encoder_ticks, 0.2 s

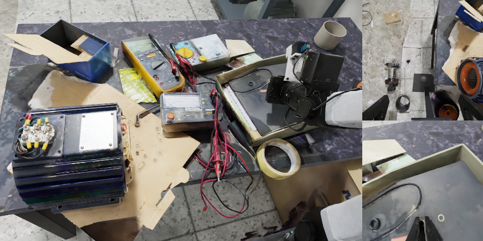R joints -18 94 34 21 0 0, 382 -423 48, 74 -23 -63, -31 -95 -2, 8. L joints 12 77 97 -83 6 11, 278 342 303, 47 -1 -89, -1 -100 0, 95. Camera 37 7 555, 47 -24 -85, -26 -96 13
1841,3115,2433,2283,2045,2053,8,2190,2924,3157,1100,2121,2176,95

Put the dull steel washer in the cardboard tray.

1834,3119,2451,2280,2043,2065,21,2190,2924,3157,1100,2121,2176,95
